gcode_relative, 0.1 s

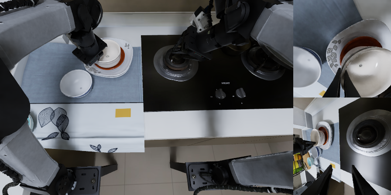R 379 -130 168, 32 49 -81, -2 -85 -52, 46. L 422 177 81, 20 10 -97, 75 -66 9, 9. Camera 61 -1 543, 39 -3 -92, -4 -100 2

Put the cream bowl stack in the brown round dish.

T1 G91 G1 X0.0 Y0.0 Z0.0 A0.0 B0.0 C0.0 S46.4
T2 G91 G1 X0.0 Y0.0 Z0.0 A0.1 B-0.2 C0.2 S0.0
